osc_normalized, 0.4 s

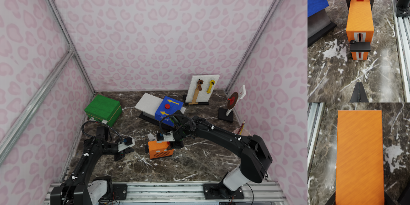R 212 -16 123, -8 50 -87, 99 17 1, 50. L 179 180 121, 15 -80 -58, -98 -17 -1, 0. Camera -111 64 887, 64 -1 -77, -1 -100 0

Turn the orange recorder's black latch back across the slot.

[0.000, 0.000, 0.000, 0.000, 0.000, 0.000, 0.83, 0.000, 0.002, 0.002, 0.006, -0.005, -0.003, 1.00]
